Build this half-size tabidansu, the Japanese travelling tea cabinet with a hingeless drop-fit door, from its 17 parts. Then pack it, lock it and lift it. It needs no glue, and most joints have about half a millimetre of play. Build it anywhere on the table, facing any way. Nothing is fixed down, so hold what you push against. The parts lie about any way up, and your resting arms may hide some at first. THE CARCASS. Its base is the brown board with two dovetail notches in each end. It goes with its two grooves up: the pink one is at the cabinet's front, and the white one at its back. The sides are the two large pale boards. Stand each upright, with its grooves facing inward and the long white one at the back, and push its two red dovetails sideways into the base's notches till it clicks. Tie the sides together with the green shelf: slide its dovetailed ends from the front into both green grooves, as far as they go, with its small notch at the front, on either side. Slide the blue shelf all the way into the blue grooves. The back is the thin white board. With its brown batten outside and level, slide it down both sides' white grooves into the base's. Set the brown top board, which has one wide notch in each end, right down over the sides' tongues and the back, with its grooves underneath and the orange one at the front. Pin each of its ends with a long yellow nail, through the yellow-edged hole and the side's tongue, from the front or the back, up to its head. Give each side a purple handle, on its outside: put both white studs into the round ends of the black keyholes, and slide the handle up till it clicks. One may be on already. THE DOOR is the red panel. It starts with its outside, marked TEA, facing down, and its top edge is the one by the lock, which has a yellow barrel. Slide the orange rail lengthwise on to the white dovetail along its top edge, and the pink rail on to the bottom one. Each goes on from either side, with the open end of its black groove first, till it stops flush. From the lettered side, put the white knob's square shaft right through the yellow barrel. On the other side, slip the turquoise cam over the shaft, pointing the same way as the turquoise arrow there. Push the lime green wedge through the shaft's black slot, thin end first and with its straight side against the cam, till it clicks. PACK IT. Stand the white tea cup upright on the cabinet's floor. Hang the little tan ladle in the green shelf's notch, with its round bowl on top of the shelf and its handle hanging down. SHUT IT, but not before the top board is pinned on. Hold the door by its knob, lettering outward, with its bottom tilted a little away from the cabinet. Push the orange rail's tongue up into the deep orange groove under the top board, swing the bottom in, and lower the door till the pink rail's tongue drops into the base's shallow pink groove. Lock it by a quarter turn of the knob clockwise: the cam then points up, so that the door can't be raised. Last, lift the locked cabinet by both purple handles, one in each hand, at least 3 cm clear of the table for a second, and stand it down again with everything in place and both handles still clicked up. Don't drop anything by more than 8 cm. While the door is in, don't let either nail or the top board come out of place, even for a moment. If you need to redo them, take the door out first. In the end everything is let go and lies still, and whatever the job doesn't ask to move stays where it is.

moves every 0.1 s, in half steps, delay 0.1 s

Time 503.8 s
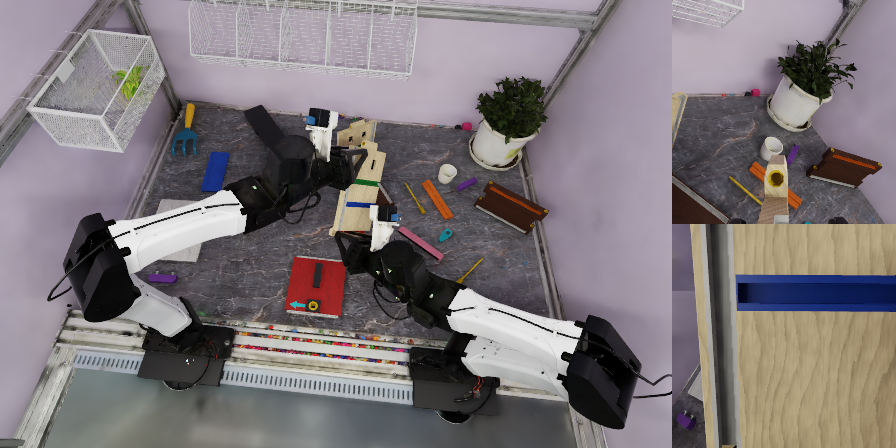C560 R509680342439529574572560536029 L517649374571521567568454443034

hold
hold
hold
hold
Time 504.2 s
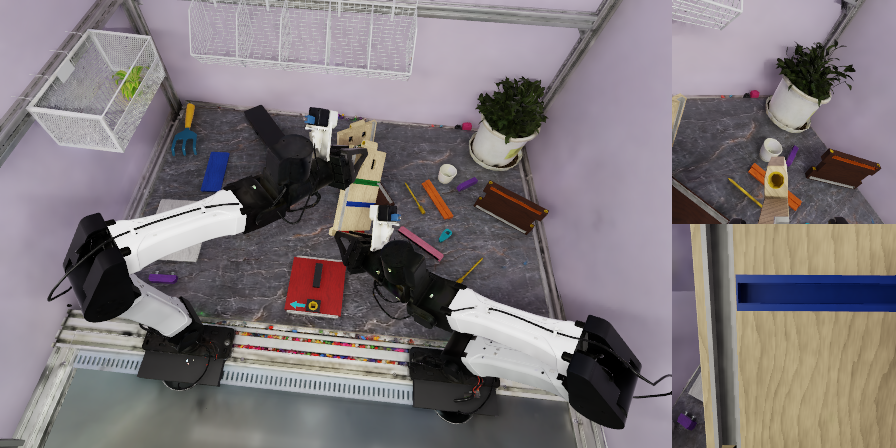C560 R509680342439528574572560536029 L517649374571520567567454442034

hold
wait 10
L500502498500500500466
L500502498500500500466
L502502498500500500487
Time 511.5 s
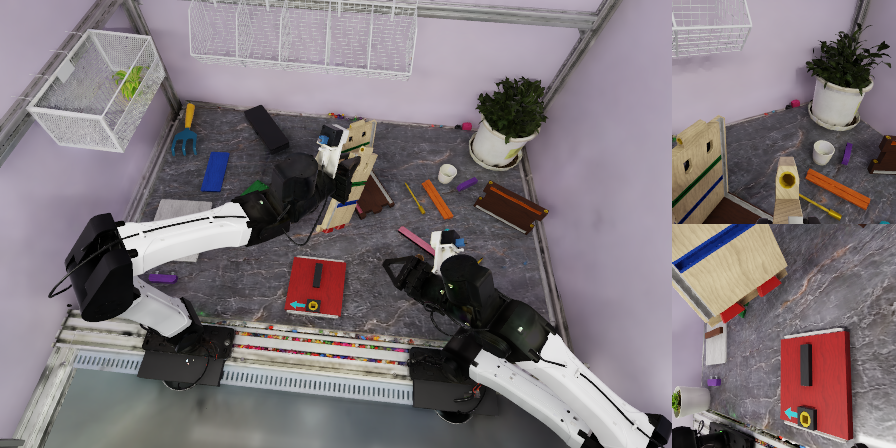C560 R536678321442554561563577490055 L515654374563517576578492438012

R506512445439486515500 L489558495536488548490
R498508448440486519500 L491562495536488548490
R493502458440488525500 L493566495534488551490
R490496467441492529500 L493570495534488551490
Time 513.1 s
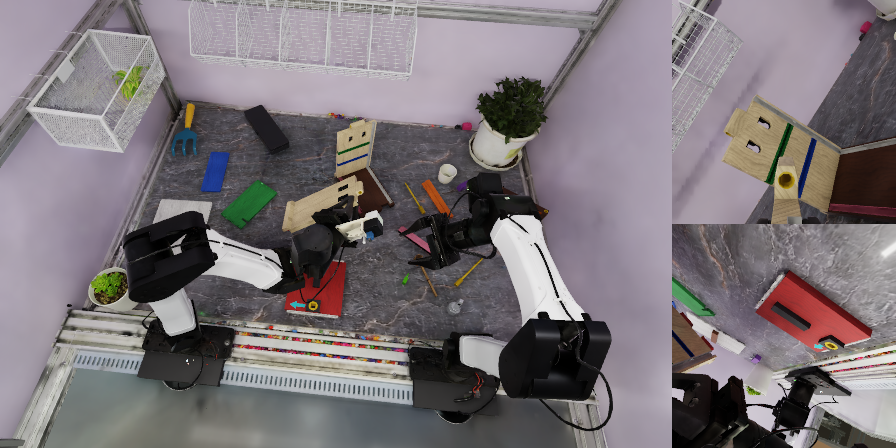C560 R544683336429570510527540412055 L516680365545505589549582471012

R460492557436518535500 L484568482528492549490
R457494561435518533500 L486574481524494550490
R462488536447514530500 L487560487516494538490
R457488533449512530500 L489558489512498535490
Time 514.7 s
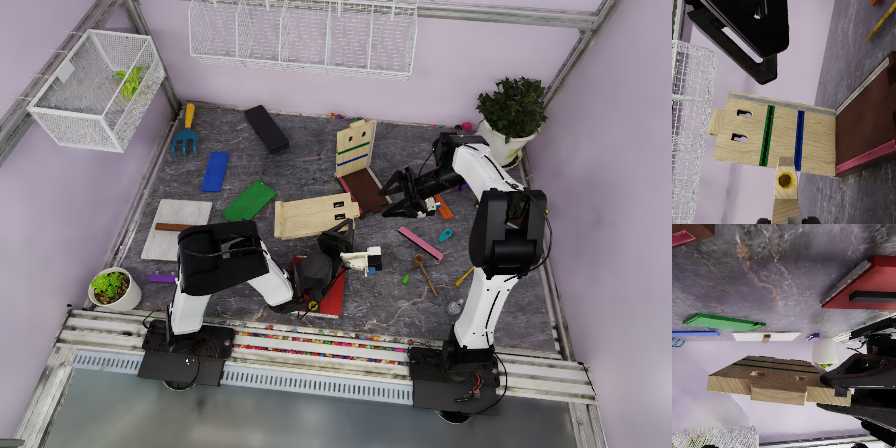C560 R534691369419558492508497400055 L515697360542504590516598488012

R473492497474502515500
R471492495476502515500
R475490489476502515500
R476490485476502515500
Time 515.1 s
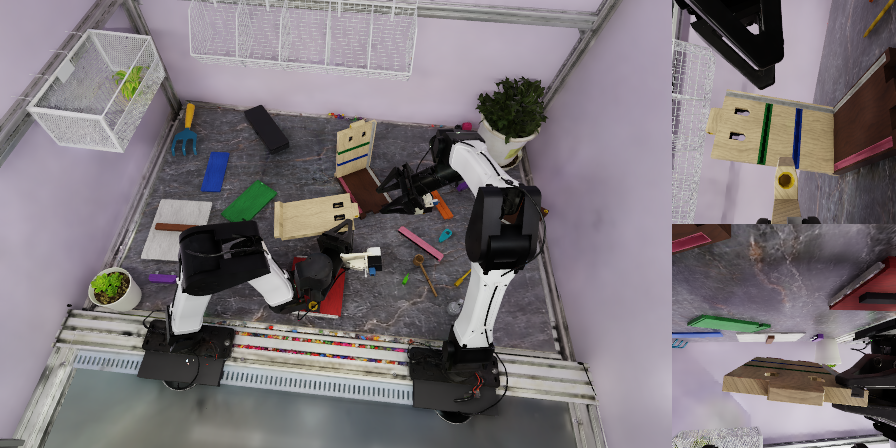C560 R533692372419558491509497400055 L514697360542505591516598488012

R480490484476502517500
R480490484476502517500
R480490482476502517500
R480488482476502517500
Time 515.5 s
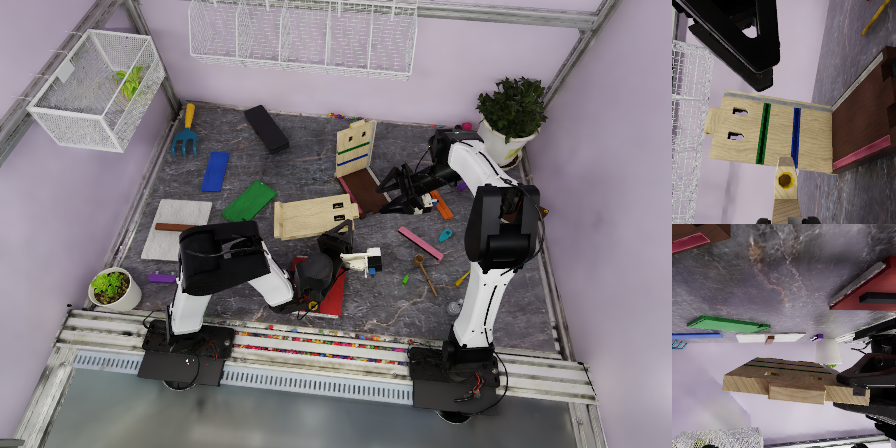C560 R532693372419557491508496400055 L514698360542505591515598487012

R482488482479502514500
R486486483483502512500
R490486487489502507500
R495492492492500505500
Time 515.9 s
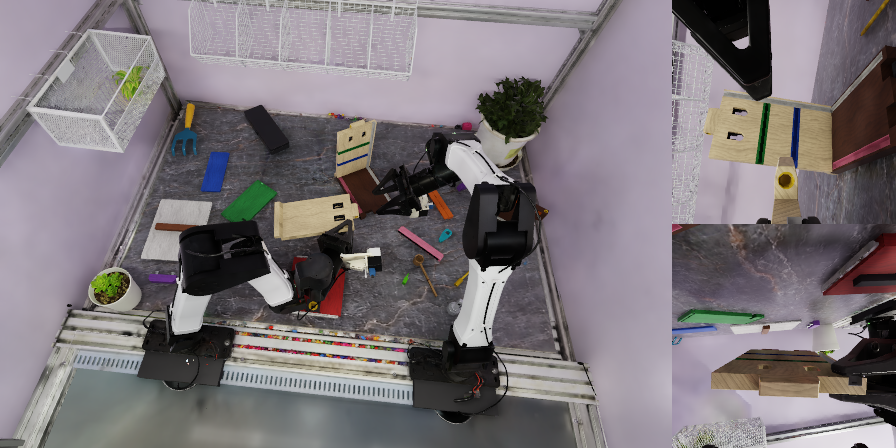C560 R530692371416552487508489401055 L514698360542506591515598487012

R498496496
hold
hold
hold
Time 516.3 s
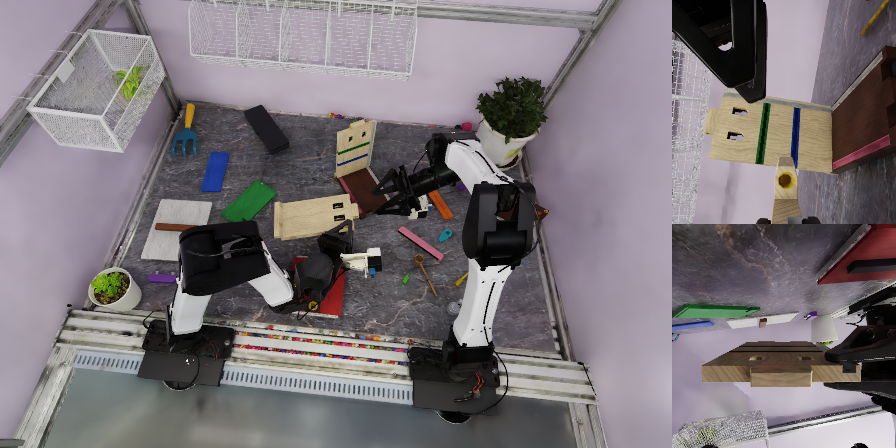C560 R530691370415550486508486401055 L514698360542506591515598487012

R502504502
R502504502
hold
hold
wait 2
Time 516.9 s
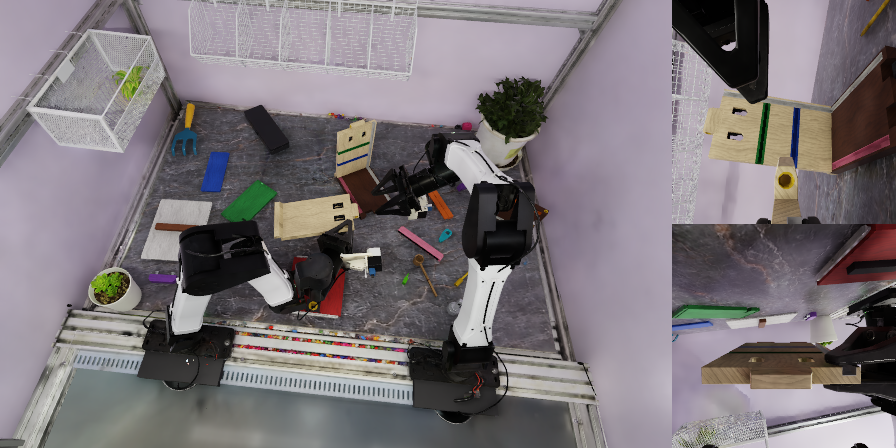C560 R530691370415550486509486401055 L514698360542506591515598487012

hold
R492508499
R482514500498500500500
R474520499
R470526497
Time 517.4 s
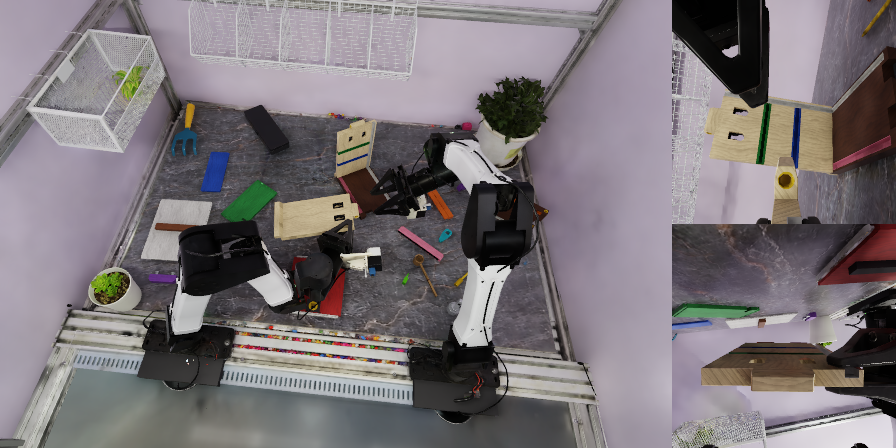C560 R529691370415550485509487401055 L514697360542505591515598487012

R470528497
R470524499
R478514502
R480510502
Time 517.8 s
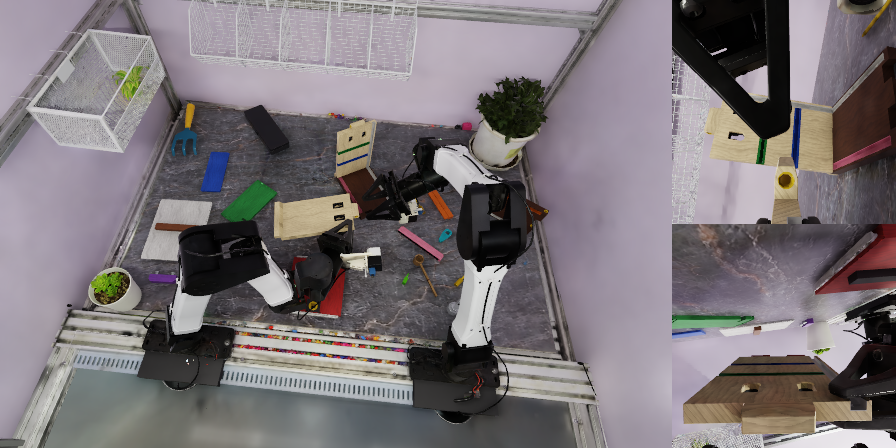C560 R524696368415551483510485402055 L514697360542505591515598487012

R480504504502504504500
R480504500
R484498502
R484496500
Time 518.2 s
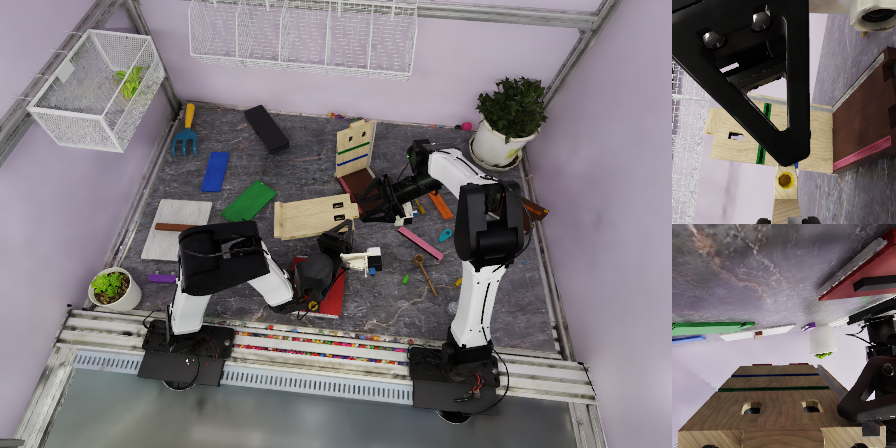C560 R521698368416551483510484402055 L514697360542505591515598487012

R484496502504504504500
R482498498
R480494498504502504500
R486488502506502503500
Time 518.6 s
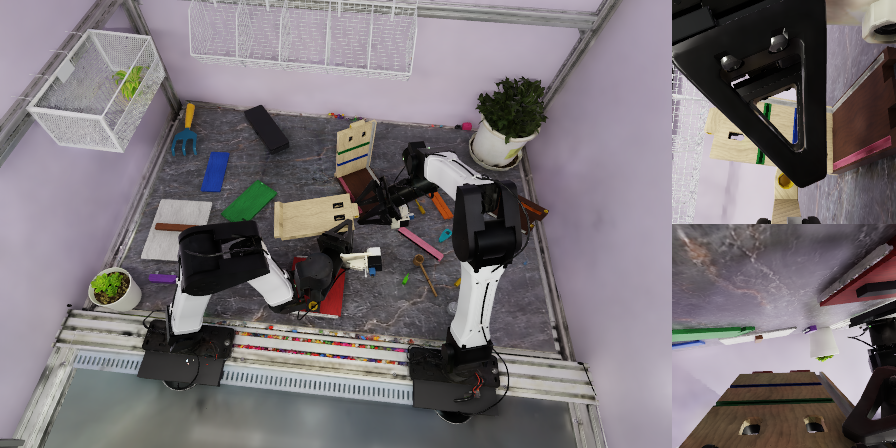C560 R519700368416551483509483402055 L514697360542505591515598487012

R492482503506502503500
R496482502504504504500
R498482500504502504500
R498482500504502504500
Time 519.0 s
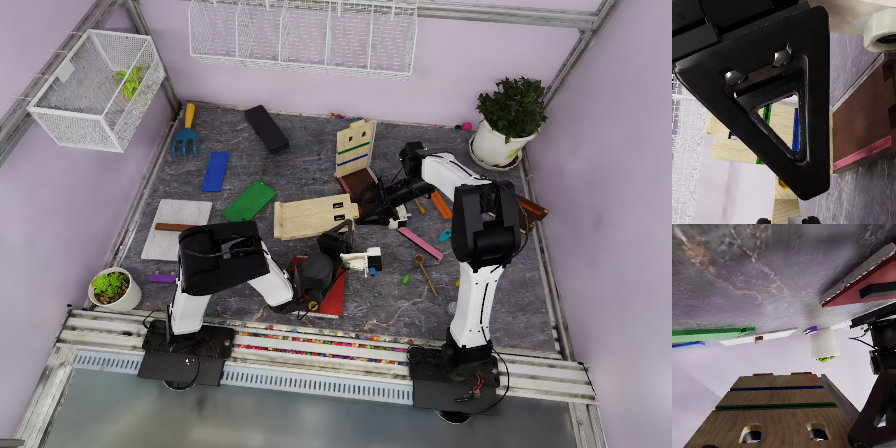C560 R518701368416551483509483402055 L514697360542505591515598487012

R498482500506502503500
R498482500504502504500
R498484500504502504500
R498490502
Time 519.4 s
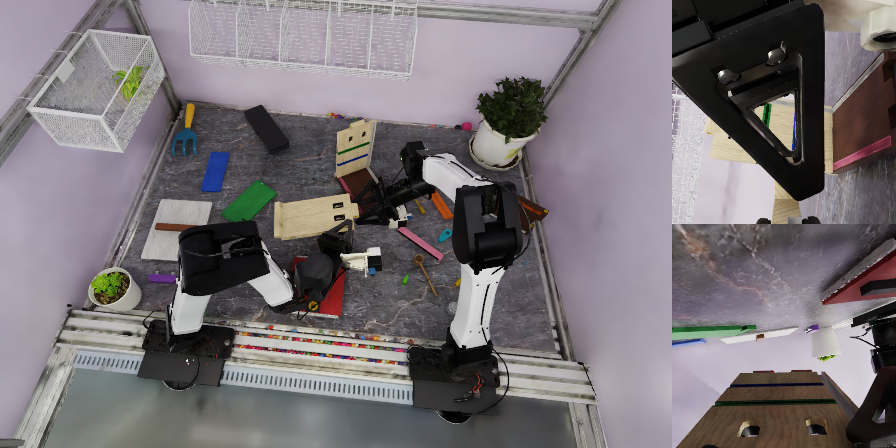C560 R518700368415551485509485402055 L514697360542505591515598487012

hold
hold
R500502500500500500460
R500502498500500500460
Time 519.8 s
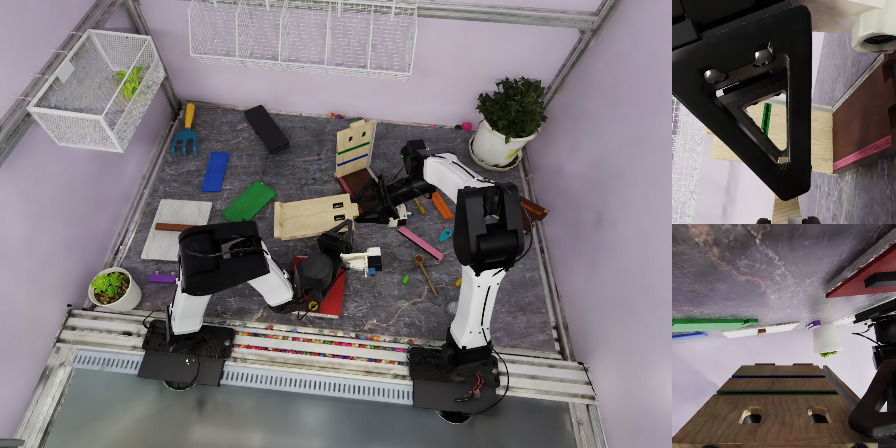C560 R518698368415550486508486401047 L514697360542505591515598487012

R500502500500500500462
R500502500500500500461
R500500500500500500461
hold
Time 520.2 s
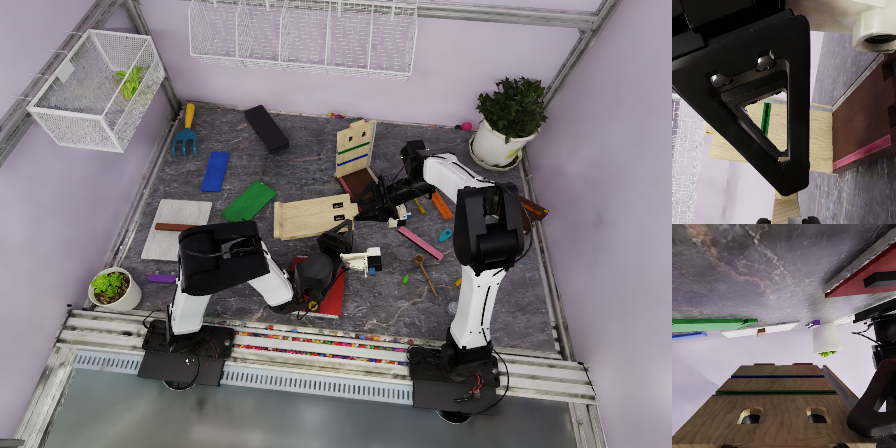C560 R518699368415550486508486401040 L514697360542505591515598487012

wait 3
L500500500500500500530
L500500500500500500530
L500500500500500500523
hold
R498496502 L500506500
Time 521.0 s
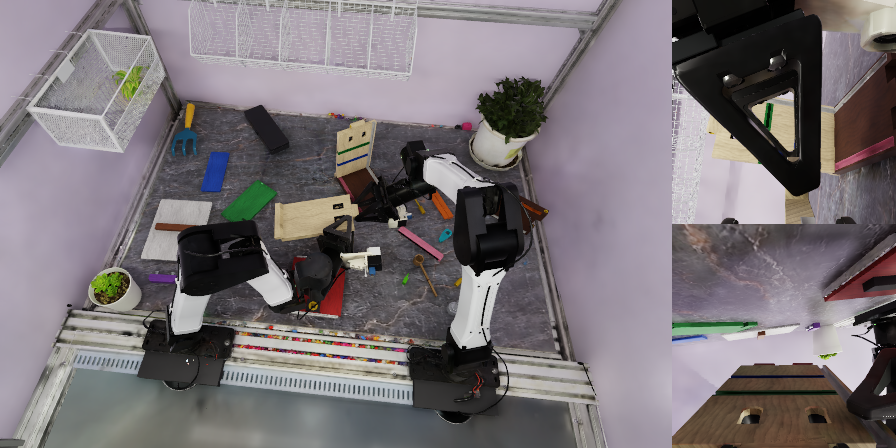C560 R518699368415551486508486401040 L514697360542505591516598487040

R498496502 L500504500
R498496502 L500504500
R498496502 L500504500
R498496500 L500504500
R498496502 L500504500
R498496502 L500504500
R498496500 L500504500
L500504500
L500504500
R498496502 L500504500
L500504500
L500504500
L500504500
L500504500
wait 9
L495502492
L488500487500498500500
L484500480
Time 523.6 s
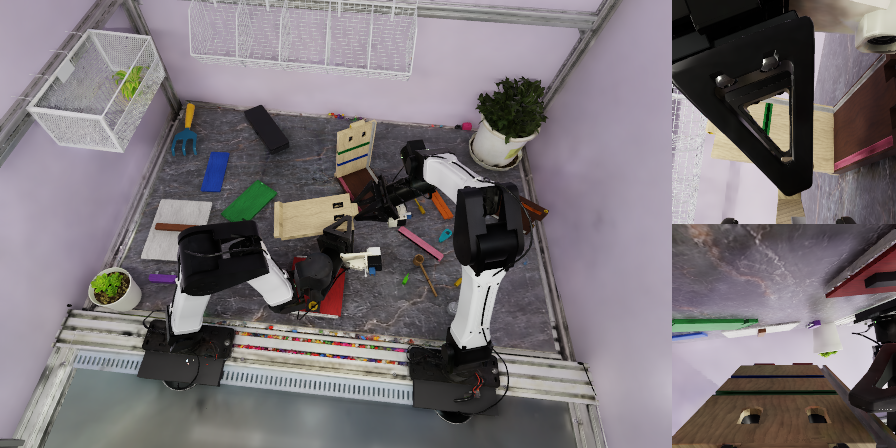C560 R518699368415550486508486401040 L514697360542505591515598487040

L479496476500494498500
L477496476500492496500
L475496479497492494500
L458496468493490493500
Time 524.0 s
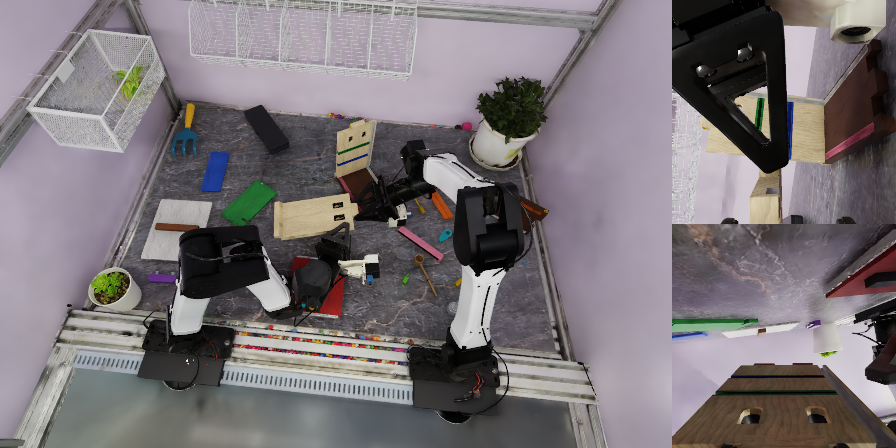C560 R518699368415550486508486401040 L513700356541507591512598487040

L445496456491488491500
L426490454485484488500
L415490459480480484500
L429492480485482488500
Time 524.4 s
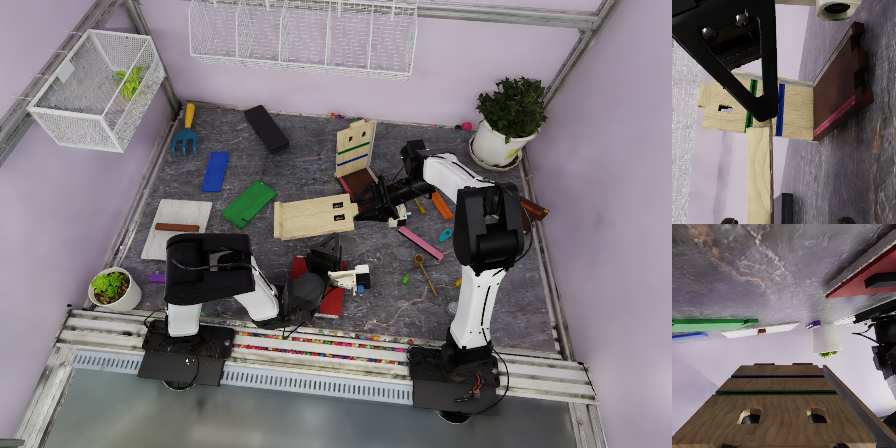C560 R518699368415550486508486401040 L505700349538511592514597482040

L424492486482478484500
L418496487480478482500
L422494487480480484500
L418488489477480478500
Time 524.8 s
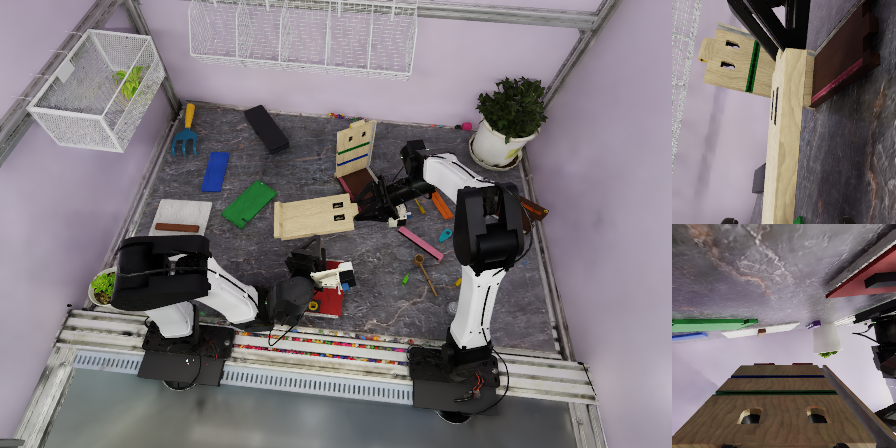C560 R518699368415550486508486401040 L495697346532515594525594476040

L410496490473478479500
L424506490476482487500
L420510491472482487500
L417520491467484490500
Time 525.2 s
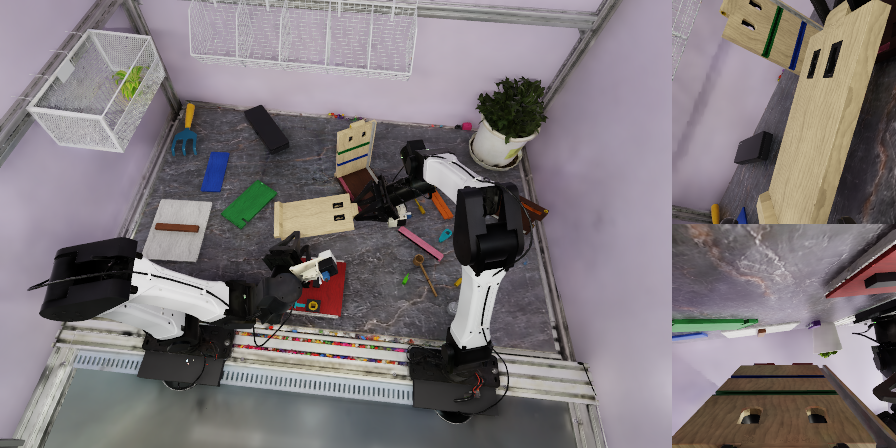C560 R518699368415550486508486401040 L485692345527521594542585469040

R506492497508494497490 L405506495462480484500
R510482497515490492490 L403492497460478480500
R516474496525484487490 L406492505457474479500
R524476495532478482490 L408496506458474481500
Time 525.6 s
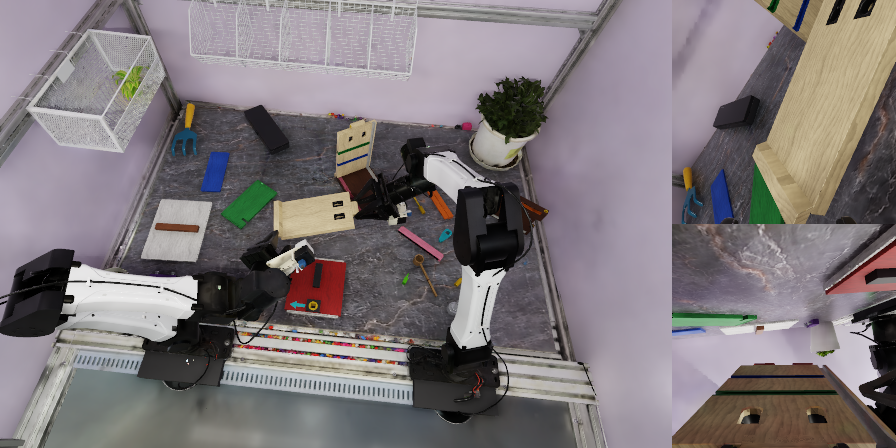C560 R518697369415550485511489401040 L473689345523533592555573460040

R528476495538474478490 L414500508455476479500
R530474499543472475490 L420496507455478477500
R528472499547472475490 L430492508457482477500
R526470499549472474490 L439490509457486477500
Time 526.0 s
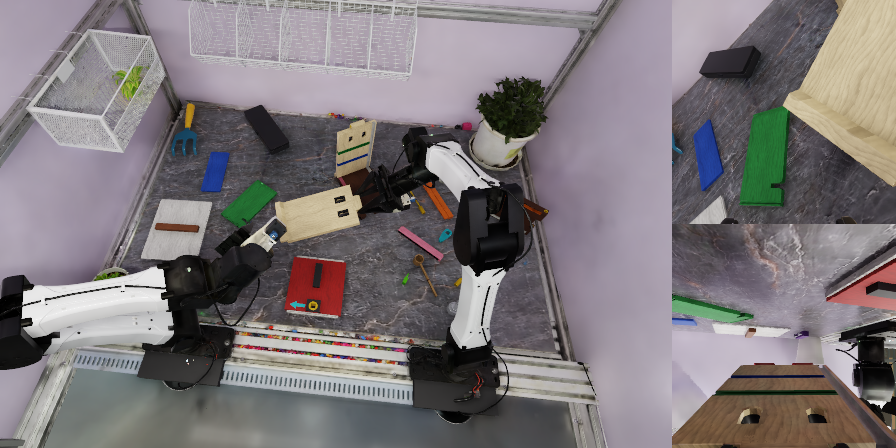C560 R520692370420558486521505402040 L461686348515547587571556457040

R524466499549470474490 L447488512459488476500
R522462502549468474490 L453484513459490474500
R522462502549468474490 L460480517460490470500
R524466499549468474490 L466476518462490466500
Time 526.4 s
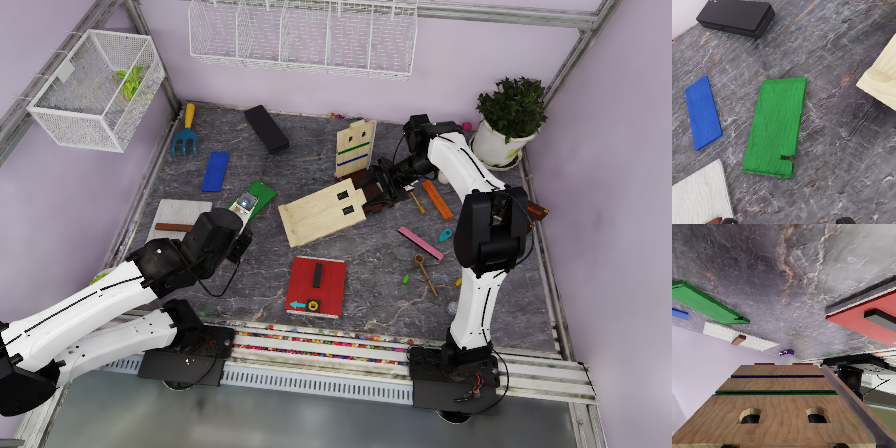C560 R522688372426567489535523409040 L450682353511560579584538461040

R526468499549466474490 L470476523462490464500
R527468503549466472490 L475474527462490462500
R527468505549466472490 L476470535468484465500
R529470505549466472490 L474468539474480467500
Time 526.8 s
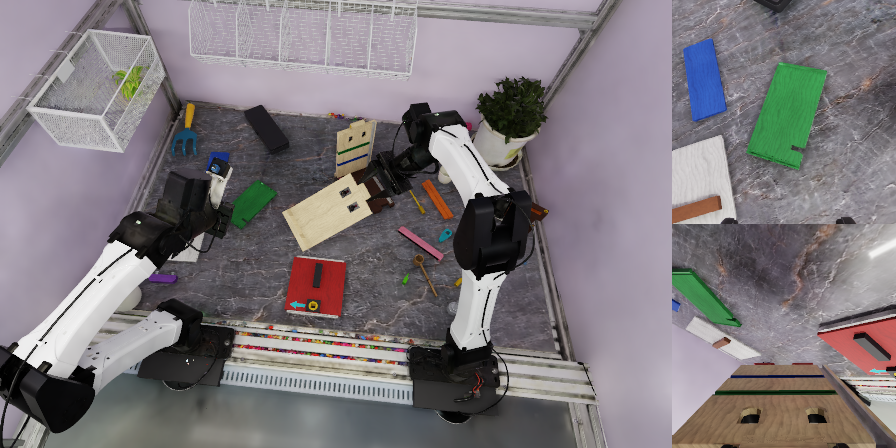C560 R523683373433574493550537422040 L441678361510571570594516470040

R526476501538474478490 L487476524483486476500
R527476505539474475490 L487478530488488481500
R527474507541472475490 L488472536492488485500
R529470511547468473490 L489472531497490488500
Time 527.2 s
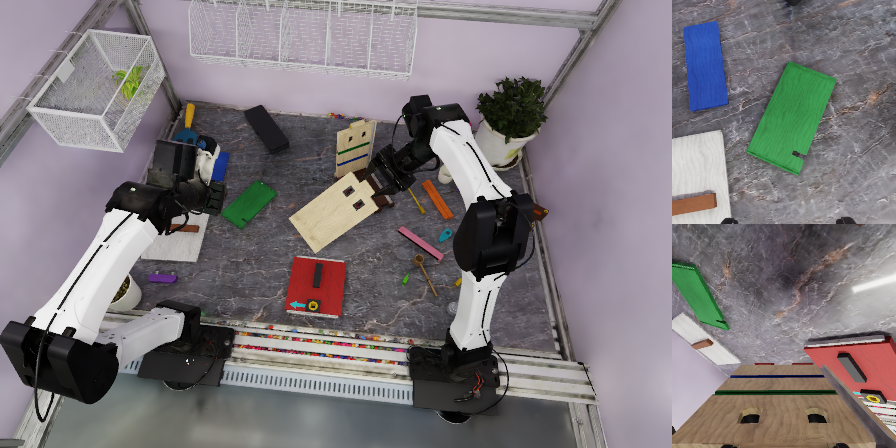C560 R525681374439579496562545436040 L438675368511577563597504478040

R530466513551466470490 L495480513499494492500
R532466515551464470490 L501486494
R532466517551464468490 L501486492
R534468518551464468490 L499486492
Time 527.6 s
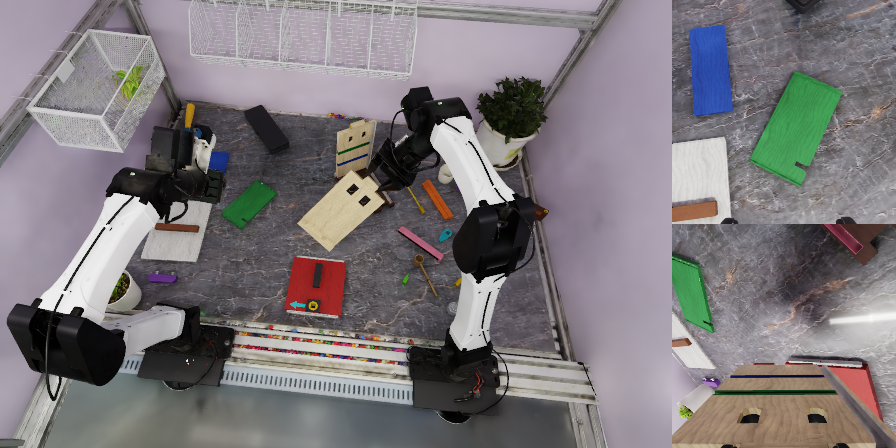C560 R527677375446584502575549456040 L437674372511578562598501481040

R534468520553464466490 L499486492
R535468522553464466490 L499486494
R535464526552462464490 L500486496
R535464528552464464490 L498492498
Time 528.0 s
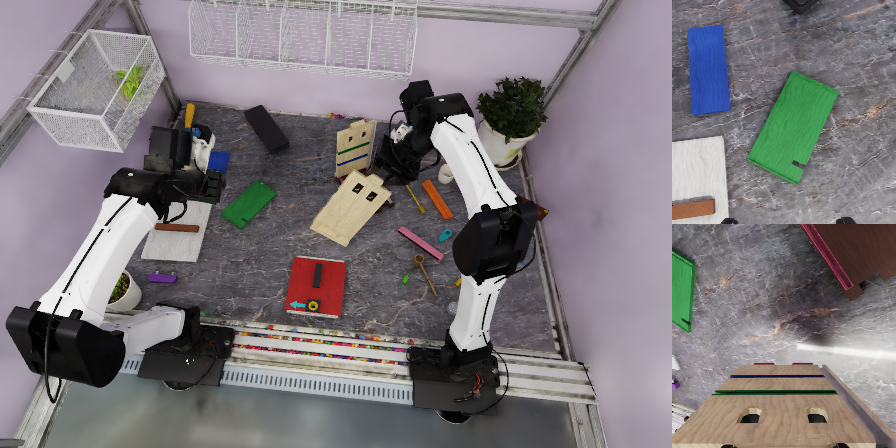C560 R529675377454588508586547479040 L437673371512577562598500481040

R537466528552464462490
R539470528552464462490
R538468530552464462490
R538470532552466462490
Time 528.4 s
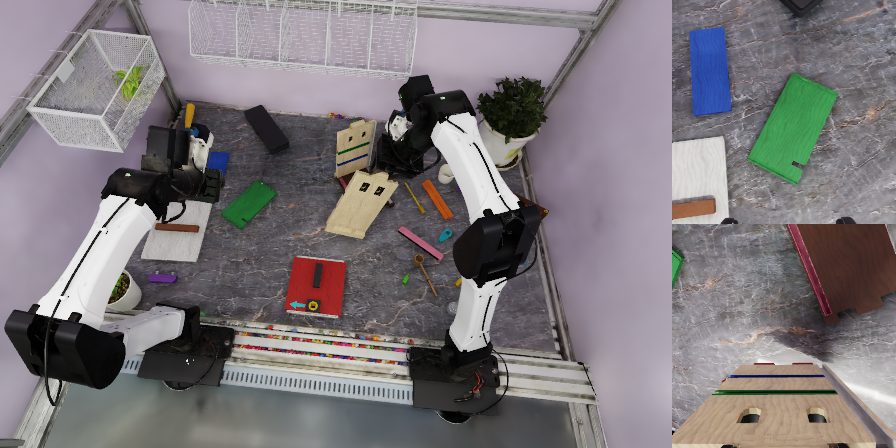C560 R531673378462591516593538503040 L437672371512577563598499481040

R540474532550466460490
R540478530546468459490
R538480532544470461490
R536482532544474461490
